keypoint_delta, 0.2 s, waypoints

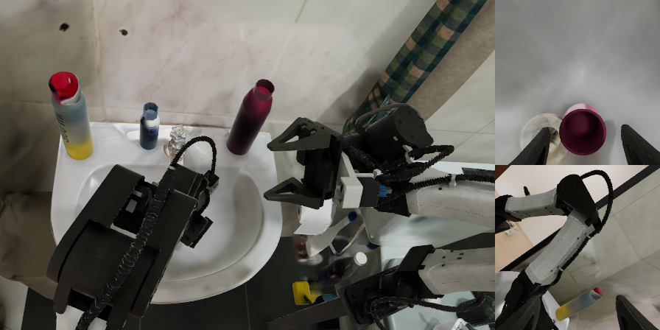R 156 440 240, -92 -8 -39, -17 -81 56, 73. L 79 808 297, 32 88 36, 81 -5 -59, 68. Camera 701, 23 85 47, 97 -26 0

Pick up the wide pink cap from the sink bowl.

R500501499500502500500495505 L501505503498498505504498499
